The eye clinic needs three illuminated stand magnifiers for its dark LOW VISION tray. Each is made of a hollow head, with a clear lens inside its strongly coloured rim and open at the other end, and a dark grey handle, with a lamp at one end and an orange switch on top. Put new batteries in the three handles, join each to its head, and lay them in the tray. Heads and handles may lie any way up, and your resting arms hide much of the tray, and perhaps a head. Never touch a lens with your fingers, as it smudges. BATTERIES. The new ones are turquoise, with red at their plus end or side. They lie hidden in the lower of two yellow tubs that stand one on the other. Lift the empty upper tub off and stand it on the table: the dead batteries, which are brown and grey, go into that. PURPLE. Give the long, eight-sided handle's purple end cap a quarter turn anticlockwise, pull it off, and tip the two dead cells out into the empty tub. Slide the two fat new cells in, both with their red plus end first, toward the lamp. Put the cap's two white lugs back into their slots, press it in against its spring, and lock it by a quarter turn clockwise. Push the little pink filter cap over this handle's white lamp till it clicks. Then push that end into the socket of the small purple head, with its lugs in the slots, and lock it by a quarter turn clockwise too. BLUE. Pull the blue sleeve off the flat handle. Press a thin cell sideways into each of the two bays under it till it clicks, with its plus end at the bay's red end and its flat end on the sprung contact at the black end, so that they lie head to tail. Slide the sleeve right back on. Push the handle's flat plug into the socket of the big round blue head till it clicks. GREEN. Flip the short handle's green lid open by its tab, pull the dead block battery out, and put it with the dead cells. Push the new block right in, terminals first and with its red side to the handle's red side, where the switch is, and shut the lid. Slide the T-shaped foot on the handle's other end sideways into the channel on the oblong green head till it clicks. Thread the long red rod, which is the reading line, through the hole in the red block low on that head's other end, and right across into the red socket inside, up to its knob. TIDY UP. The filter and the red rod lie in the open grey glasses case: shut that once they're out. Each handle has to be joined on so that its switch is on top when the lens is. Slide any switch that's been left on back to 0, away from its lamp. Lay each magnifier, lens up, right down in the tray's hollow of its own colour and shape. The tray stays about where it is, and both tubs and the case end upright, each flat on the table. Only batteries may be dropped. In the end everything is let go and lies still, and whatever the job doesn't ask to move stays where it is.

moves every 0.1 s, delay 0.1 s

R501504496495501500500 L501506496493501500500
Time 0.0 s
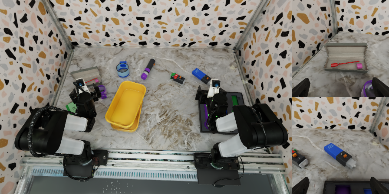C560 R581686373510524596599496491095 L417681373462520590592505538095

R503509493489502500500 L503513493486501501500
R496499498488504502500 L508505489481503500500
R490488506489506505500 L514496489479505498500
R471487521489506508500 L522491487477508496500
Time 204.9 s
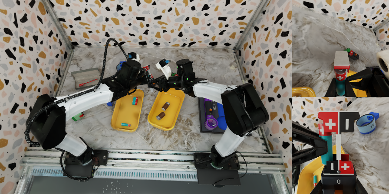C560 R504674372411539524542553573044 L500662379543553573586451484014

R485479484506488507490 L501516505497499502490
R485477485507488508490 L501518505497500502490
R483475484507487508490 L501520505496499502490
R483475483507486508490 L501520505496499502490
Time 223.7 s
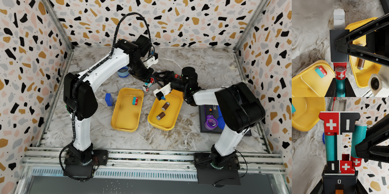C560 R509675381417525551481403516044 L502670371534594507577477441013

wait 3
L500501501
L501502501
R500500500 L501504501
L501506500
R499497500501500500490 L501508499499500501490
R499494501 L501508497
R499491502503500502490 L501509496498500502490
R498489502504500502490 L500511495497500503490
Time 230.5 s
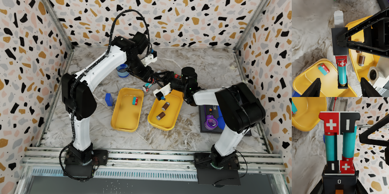C560 R509675381418526551480403516044 L499667372535594506572477435061

L425505479514542503500
L425510481517549503500
R499501499 L426518481517553503500
R499502499 L427523480517554504500
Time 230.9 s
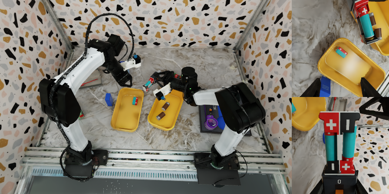C560 R509675381418525551480403516044 L474669368535593504548486413062

R499501499 L432524481515549503500
R499501499 L436524483514544503500
L454523486510532502500
L470524487506522501500
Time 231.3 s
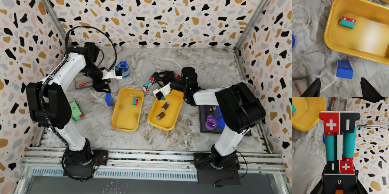C560 R509675381418525551480403516044 L451677367534594503511498401062

L489519486501513500500
L499515484498507499500
L503509485497504499500
L502506485496502499500
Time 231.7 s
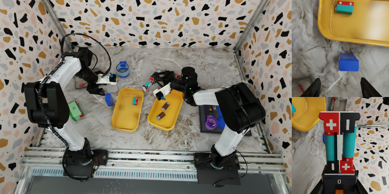C560 R509675381418525551480403516044 L446683367534594503500503400062

L502503486496502499500
L501503486496502499500
L502503485496502499500
L502503485496502499500
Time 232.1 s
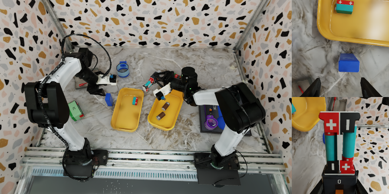C560 R509675381418525551480403516044 L446683366535594503499504400062

L501502487496501499500
L501499490
L501497493
L501498495
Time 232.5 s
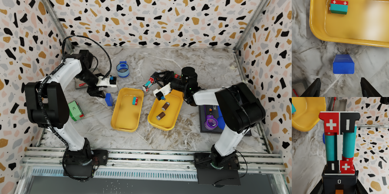C560 R509675381418525551480403516044 L446684364535594500498501400062

L500499497
hold
hold
hold
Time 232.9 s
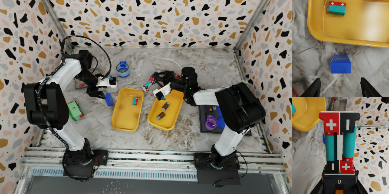C560 R509675381418526551480403517044 L446684363535594499498500400062

hold
L500506505502500501500
L500511509504500501500
L502523511505501502500
L503532512505501502500
L504536509503501502500
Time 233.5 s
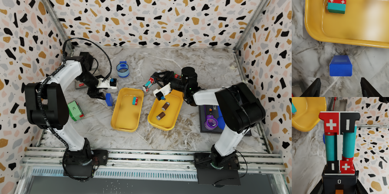C560 R509675381418526551480403517044 L446687363535594500498501400062

L504536507501500502500
L502529505500500502500
L501522503499500502500
L500514504
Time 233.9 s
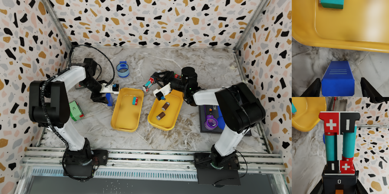C560 R509675381418526551480403517044 L447696362535594500496501400062

L500510505
L500509504
L500509503
L500509503
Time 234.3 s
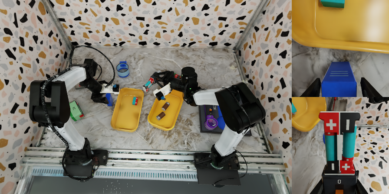C560 R509675381418526551480403517044 L448697362535593500496502400062

L500509502
L499507502
L498504502
L498502502
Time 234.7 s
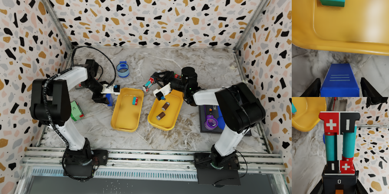C560 R509675381418526551480403517044 L448699362535594499496501400062

hold
hold
hold
hold
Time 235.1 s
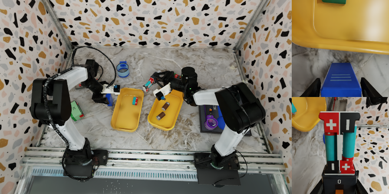C560 R509675381418526551480403517044 L447699363534594499497501400062

hold
R500502501491501504490 L500499500500500500469
R499504503482502507490 L500499500500500500469
R497504510471503513490 L500499499500500499482
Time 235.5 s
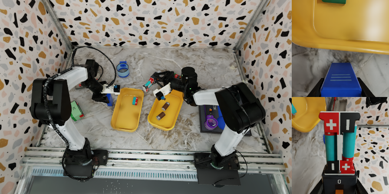C560 R509675381418526550482404520044 L447699363534594499497501400046

R497502517463505517490 L500499499499500499488
R498500523462506518490 L500497497498500499487
R499500524462506517490 L500494495498500499487
R499500519472504513490 L501481494499501497490
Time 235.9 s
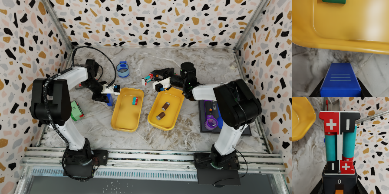C560 R508675386416527546498412548044 L447699363534594499497500400044

R499501514480503509490 L502469495501502496490
R500502507489502505490 L507453502509503492490
R500502504494501502490 L513440507516505488490
R501501503 L527434512525508483490
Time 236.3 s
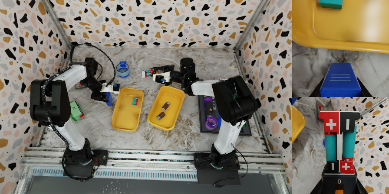C560 R508675390415527545508422562044 L448693362535594499495501400044

R501501504 L537434516531510480490
R501500504 L550432517537513476490
R501500504 L560430516542515473490
R501500503 L564428513544517472490
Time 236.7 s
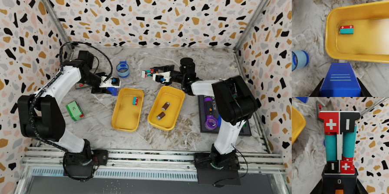C560 R508675390415527544508423563044 L458676365551583520490529405044

R501501501 L564424513546516471490
L560427512543515473490
L556432511540514474490
L545450511530511480490
